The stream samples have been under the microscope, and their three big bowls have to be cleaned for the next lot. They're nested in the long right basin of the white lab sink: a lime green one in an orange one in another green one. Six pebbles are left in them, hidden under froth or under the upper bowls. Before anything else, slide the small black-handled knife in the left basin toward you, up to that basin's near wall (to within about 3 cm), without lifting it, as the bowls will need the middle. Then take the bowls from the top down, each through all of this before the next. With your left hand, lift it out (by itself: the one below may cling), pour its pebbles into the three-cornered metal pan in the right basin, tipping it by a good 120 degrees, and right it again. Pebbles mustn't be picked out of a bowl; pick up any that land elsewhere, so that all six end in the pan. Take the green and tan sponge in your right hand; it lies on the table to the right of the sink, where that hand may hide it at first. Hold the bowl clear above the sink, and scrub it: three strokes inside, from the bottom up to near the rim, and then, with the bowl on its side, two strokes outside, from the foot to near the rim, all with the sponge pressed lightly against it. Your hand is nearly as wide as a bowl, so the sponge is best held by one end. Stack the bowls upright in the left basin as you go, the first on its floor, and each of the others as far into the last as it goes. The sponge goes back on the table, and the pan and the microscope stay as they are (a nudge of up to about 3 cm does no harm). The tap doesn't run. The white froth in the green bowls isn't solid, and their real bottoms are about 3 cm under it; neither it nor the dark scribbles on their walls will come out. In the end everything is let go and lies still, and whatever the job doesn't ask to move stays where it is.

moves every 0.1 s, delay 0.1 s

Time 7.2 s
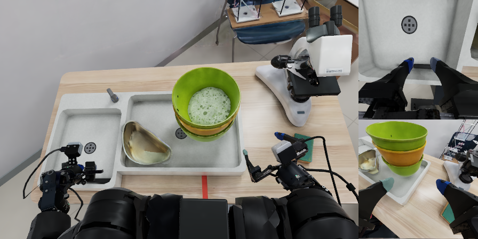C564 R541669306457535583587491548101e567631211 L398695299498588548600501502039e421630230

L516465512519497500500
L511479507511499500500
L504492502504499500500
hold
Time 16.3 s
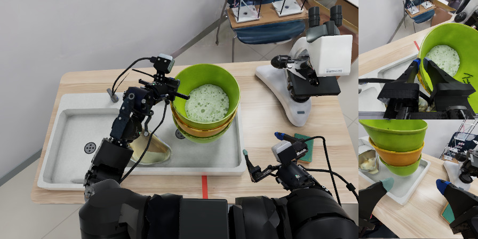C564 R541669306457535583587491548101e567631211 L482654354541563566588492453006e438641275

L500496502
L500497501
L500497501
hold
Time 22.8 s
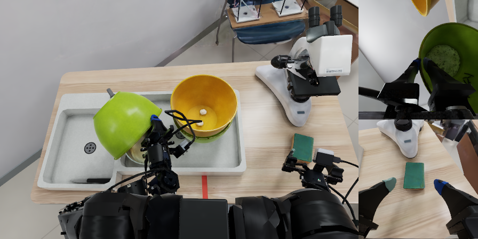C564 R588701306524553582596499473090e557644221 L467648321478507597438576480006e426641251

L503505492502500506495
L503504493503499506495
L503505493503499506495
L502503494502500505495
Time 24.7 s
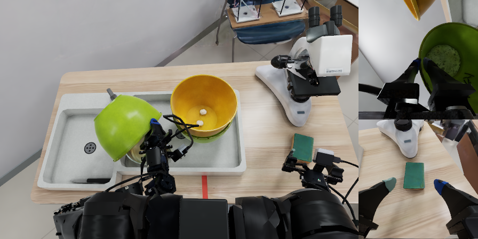C564 R588701306524553582596499473090e557644221 L463651322482514597444580478006e422636251

L478472524498501482495
L480471523497500483495
L488475517500500488495
L488476517499499488495
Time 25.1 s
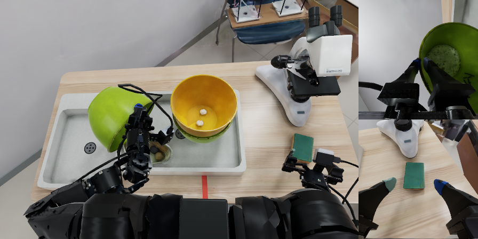C564 R588701306524553582596499473090e557644221 L454642331486525596465589472006e415627252

L486477519495498483495
L484470521497497483495e496491504
L487471519497497483495e498495505
L490477516495497482495
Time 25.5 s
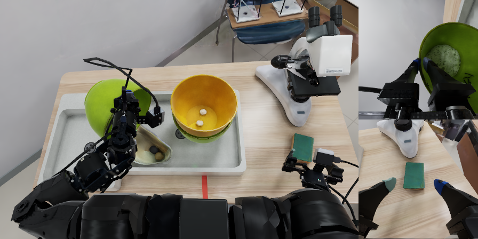C564 R588701306524553582596499473090e557644221 L450635337489536593486592463006e414623254

L490478515496497482495
L493480514497497481495
L494482513497497481495
L496483513497498481495
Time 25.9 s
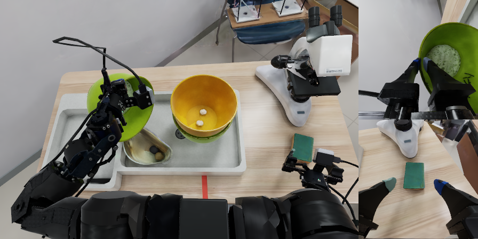C564 R588701306524553582596499473090e557644221 L446629342495546589511589455006e414622257

L497484513497498481495
L498485513498497480495e499494510
L499486513498497480495e499492509
L499488512497498480495
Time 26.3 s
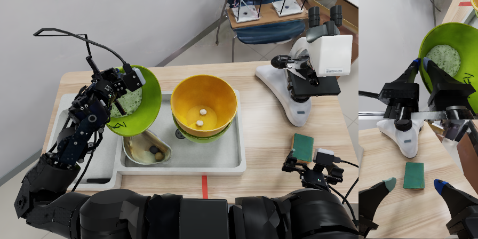C564 R588701306524553582596499473090e557644221 L444625346505552585534579450006e415622261

L500489512496499480495
R500508504 L500488513496498480495
R499517507 L501489513497498480495
R497520508 L502490513497499479495
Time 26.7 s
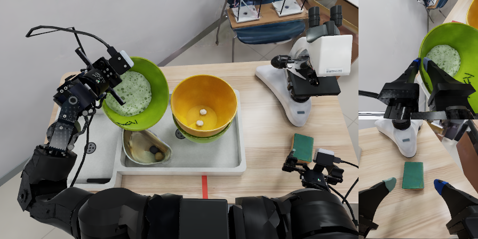C564 R589704307525553581596499471090e557645223 L443623351515556581555564446006e416621265

R496519508 L503491513495499479495e502495511
R497517505 L503491513495499480495e502493513
R497515503 L503492512495499481495
R498510502 L503493508497500487495
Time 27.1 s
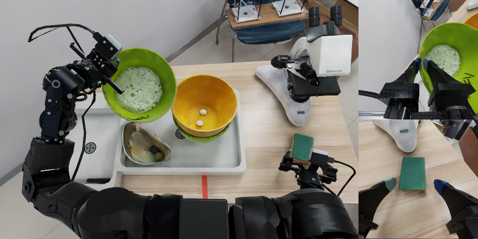C564 R588711308525553581596499471090e557647228 L443623355528558576570542442006e417621269

R497508502 L505493508498501488495
R498507502 L506493508497501487495
R497509501 L507493508497501486495
R498506501 L505493506499501491495
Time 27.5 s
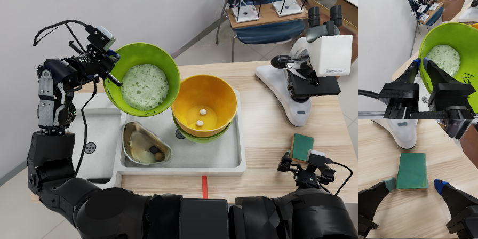C564 R588714308525553581596500471090e557648230 L443622358537558573574529440006e419620273

R497502501 L505493506498501491495e500493506
R498500501 L507493507496502488495e501492508
R498500501 L507492508496501487495
R498500501 L504492506498500490495
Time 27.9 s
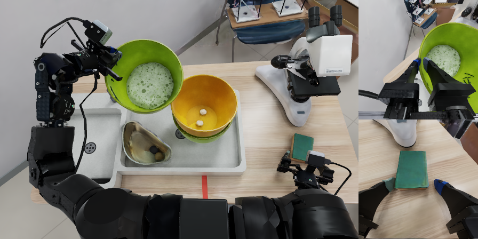C564 R588714308525553581596500471090e557649231 L444623360543559568576516438006e420619276

R498500501 L506492504501501493495
L504494502502501496495
L504493502502501497495
L504492502502501497495
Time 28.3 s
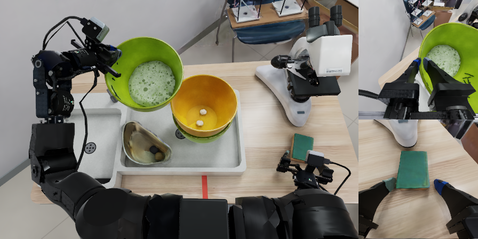C564 R588714309524553581596500472090e557649231 L444623360546558568577513437006e420619277

L504492501502500497495
L504494501
L502497501
hold
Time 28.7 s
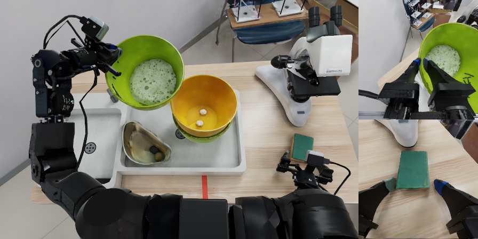C564 R588714309524553581596500472090e557649231 L445622361547556568577512437006e420618277

hold
hold
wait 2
R500500500500500500460
R500500500500500500460
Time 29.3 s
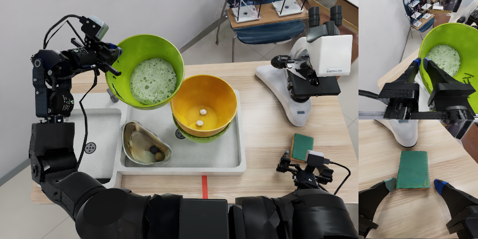C564 R588714309524553581596500472077e557649231 L445621361547556568577512437006e420618277

R500500500500500500460
R500500500500500500460
R500500500500500500460
R500500500500500500460
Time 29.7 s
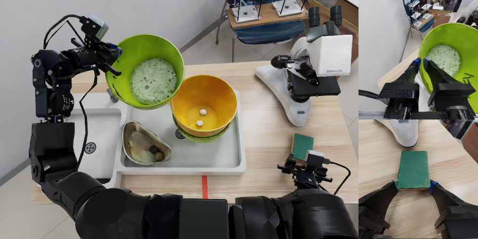C564 R588714309524553581596500472055e557649231 L445621361547556568577512437006e420618277

R500500500500500500460
R498485501500499500490
R496470502500497500490
R497459503502497500490
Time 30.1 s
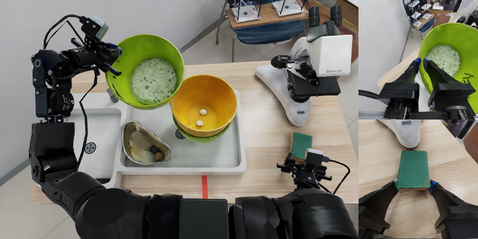C564 R585709311521553582597501475055e557648229 L445621361547556568577512437006e420618277

R501475498
R494477501500495500490
R486475504499491501490
R483466509501489501490
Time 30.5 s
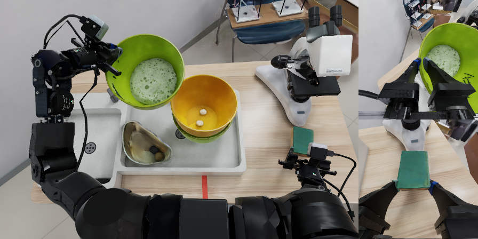C564 R581697312513553584599502484055e559645223 L445621361547556568577512437006e420619277

R490477506501493500490
R487480505500492500490 L504497498504499502495
R480478506499489501490 L509495496508497505495
R476471510501487500490 L512495493509496507495
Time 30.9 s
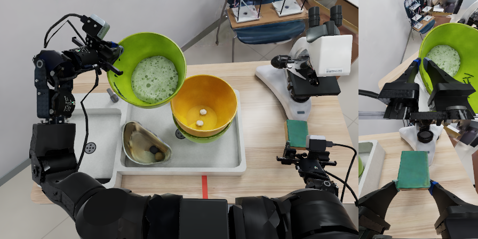C564 R575690314502553585600503495055e561643221 L448619361545552572578517439006e420619276

R486481507501492500490 L506499495505497505495
R485482506501492500490 L507497495506497504495
R479479507501489499490 L507496496508495506495e495500491
R474472511503487499490 L511495494509496507495e495500491
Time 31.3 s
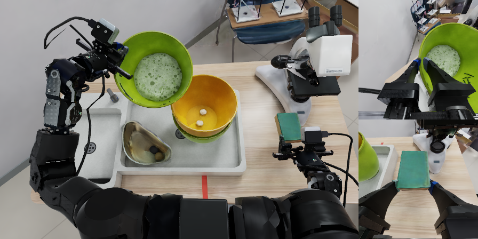C564 R568681318491552585600502509055e564641221 L451617359538547580580528447006e419621273

R482482507501492500490 L507499495505498505495
R482482508501492499490 L507499495505497505495
R479477510502490498490 L507497496507495507495
R474470514504487498490 L512496494509496507495
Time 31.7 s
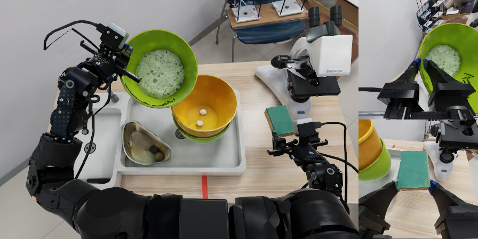C564 R560675320481552584598501522055e567640223 L455615357530541586580538454006e418621271

R483478510503491499490 L508498496506498505495
R484478509503492499490 L508498496505498505495
R480475510503491498490 L508496496507495506495
R475468513505489497490 L513497494508496506495
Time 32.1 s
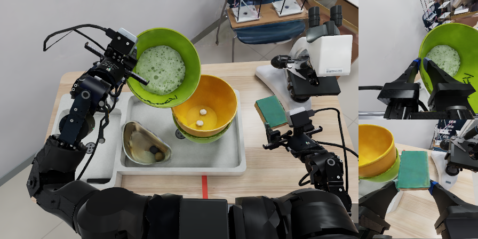C564 R552665325470549582593497536055e570640228 L459612355522532592579549464006e418623270

R483477509504492498490 L510499495505498505495
R484477508504492497490 L508499496505497505495
R481474508503491496490 L508496496508495506495
R477467511505489496490 L513496494509496506495
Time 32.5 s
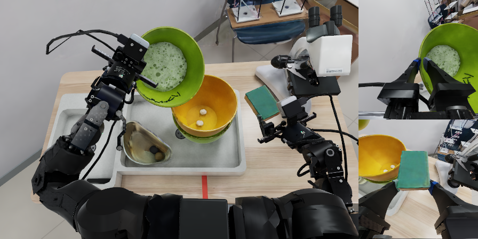C564 R546657327464548580589492545055e573640233 L462611353516525596578556473006e420624271

R485476508504493498490 L509499495505498505495
R485476507504493497490 L508498496505497505495
R480474506503491496490 L507495496508495506495
R476466508505489495490 L513495494509496506495
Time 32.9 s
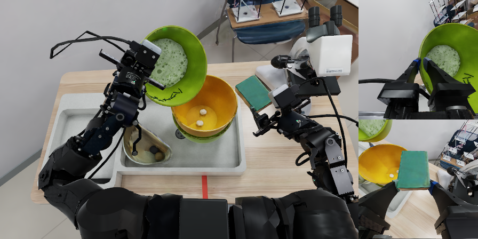C564 R539648330457546577583487554055e576640240 L466610351510517598575564482006e422626273

R484475506504493497490 L509497496506497504495
R483477505503493497490 L504498499503499502495
R477476502502491495490 L499497500
R472469503503489495490 L498497500
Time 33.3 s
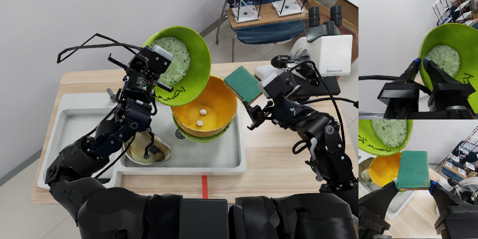C564 R530638332450547572574480564055e577638251 L469610350508513599573566486006e423628274

R481477503503492497490 L498497500
R480479503503493496490 L498497500
R474480502500492495490 L499498500
R469475503501490496490
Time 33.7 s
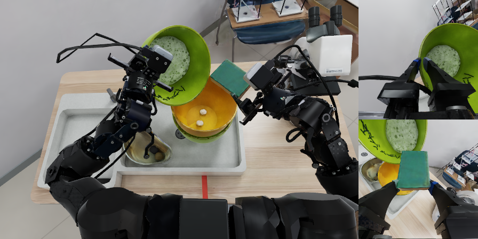C564 R523632332446550568566475571055e577636261 L468609350507512599573567487006e423628274

R477480503502493497490
R481483503502495497490
R482487502502495497490
R482487502502495497490
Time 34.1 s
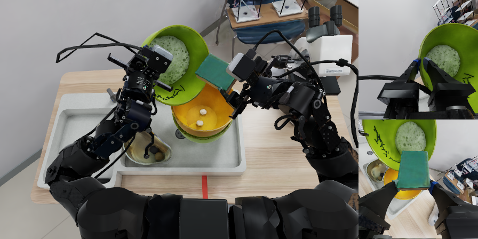C564 R514625334443552564558470576055e573633273 L468609350507512599573567487006e423627274

R486490502501497497490
R488491501501498498490
R491493501501498499490
R492495501
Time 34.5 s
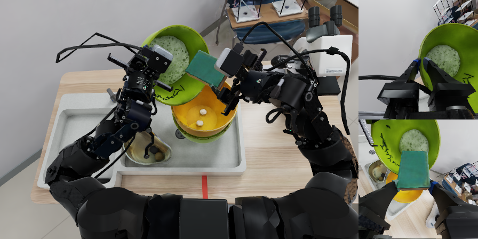C564 R510623334443553563554467577055e570632278 L468609350507512599573567487006e423627274

R493496501500498499490
R492495500500498498490e501491508
R493495501501498498490e502490507
R496497500
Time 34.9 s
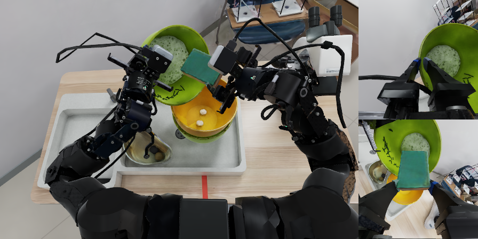C564 R507621334443554562552465578055e569630280 L468609350507512599573567487006e423627274

hold
hold
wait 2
R491509507
R482518515
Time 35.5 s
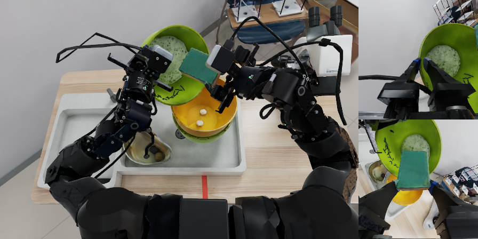C564 R507622336443553563552464578055e569629282 L468609350507512599573567487006e423627274

R481518512
R480519511
R478521514499500500490
R481520510
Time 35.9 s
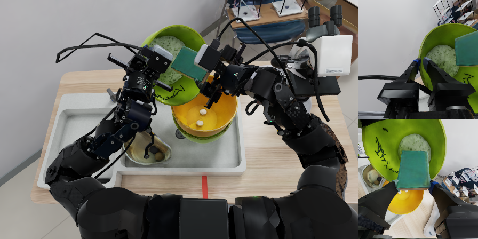C564 R500628343444553563552464577055e564631284 L468609350507512599573567487006e423627274

R479519510
R477521515
R480520511498500499490
R480519511
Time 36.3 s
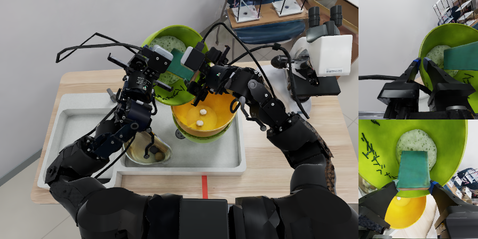C564 R492636347444555562552465578055e557633285 L468609350507512599573567487006e423627274

R477520515
R483516510
R486511508
R487509510
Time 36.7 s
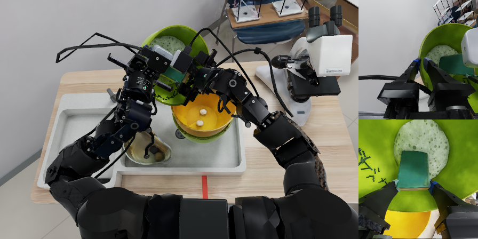C564 R486643353444555562553466578055e551633287 L468609350507512599573567487006e423627274

R486512511
R485513511
R490498515 L502500500
R494485517 L504498499
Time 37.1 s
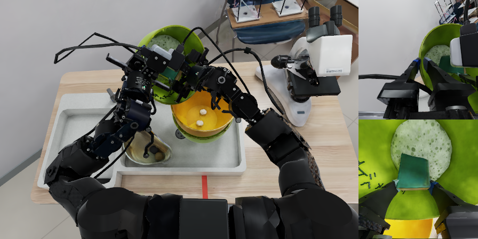C564 R481644357442554561552466579055e548632289 L466610350504513599572568488006e423627274

R500474515 L505497499
R502468511 L505499499
R506464505 L503502499
R508462500502501502490 L501505500
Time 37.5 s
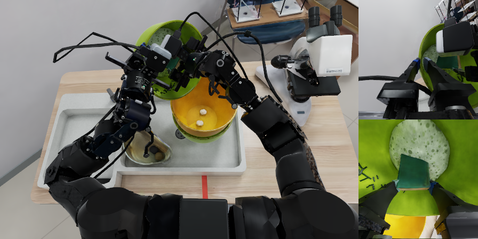C564 R483636361446558561551466579055e546627293 L468607350507509599573567489007e423627274

R511464492503500502490 L499504500
R516468488e518492501 L496502501
R519470486e519493500 L495503501
R520473486 L497502501
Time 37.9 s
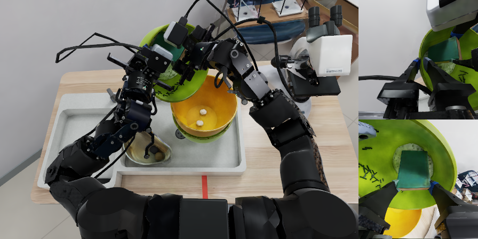C564 R488625356445557561551465579055e550624294 L469608350508511599574567487006e423627274

R519473484 L497501501
R519473484 L498501501
R515493483
R510513481
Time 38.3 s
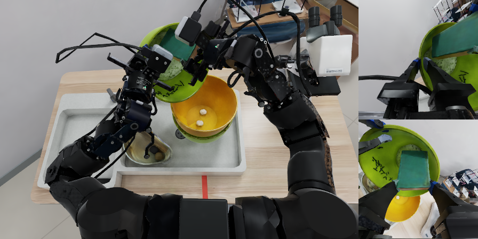C564 R494617349444555562551464578055e556623293 L469608350507510599573567488006e423627274

R505518486
R496524499
R487527509
R484533509
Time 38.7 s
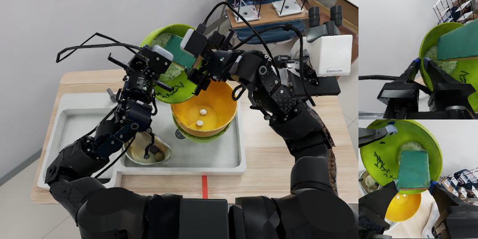C564 R494624349445553564553463576055e557627290 L469609350507511599573567487006e423627274

R482535506
R482535506
R485531504
R485529505
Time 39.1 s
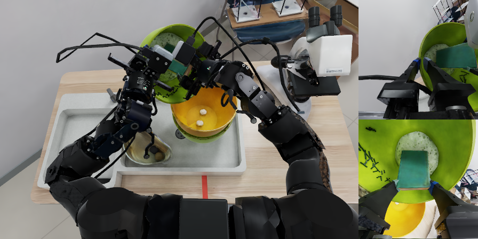C564 R488636352445554563552464577055e554631288 L469609350507511599573567487006e423627274

R484528508
R483525510
R483520511
R487500514
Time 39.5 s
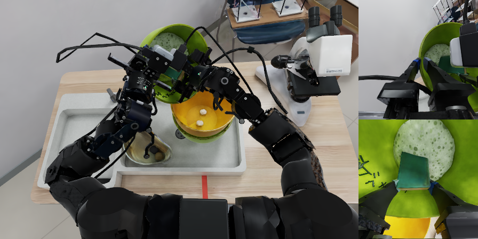C564 R482645356443554562553465578055e549632289 L467610350506512599573568487006e423627274

R493484516 L503498499
R500472516 L505496498
R503465513 L505498498
R508463506 L504501498
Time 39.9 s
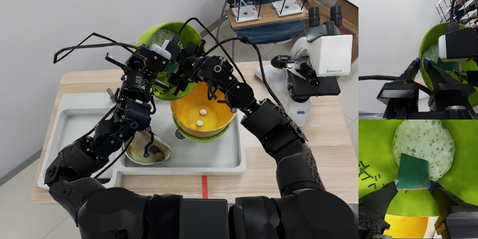C564 R482637360445557561551465579055e546627293 L467608350506510599573567489006e423627274

R510462500502500502490 L502504499
R512465492 L500503500
R516468488 L496502502
R518470486 L496502502
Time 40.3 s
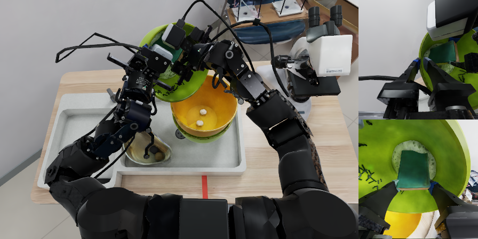C564 R486627357445557561551465579055e549624294 L469608350508510599573567487006e423627274

R519472485e518493499 L497502501
R519473485 L498501501
R520473485 L498500501
R515494482
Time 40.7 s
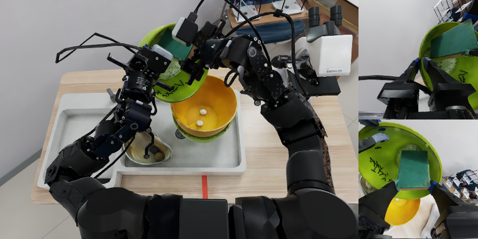C564 R493618351445557560551466579055e555623293 L468608350507511599573567487006e423627274

R510513481
R505517486
R496524499
R487527509
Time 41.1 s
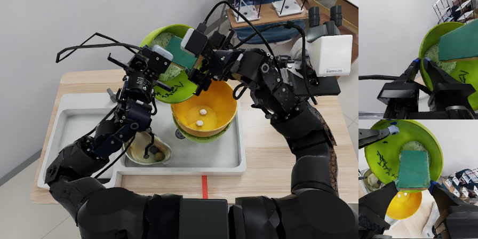C564 R495621347444553563552463577055e558626290 L468609350507512599573567487006e423627274

R484533509
R482534506
R482535506
R485531504
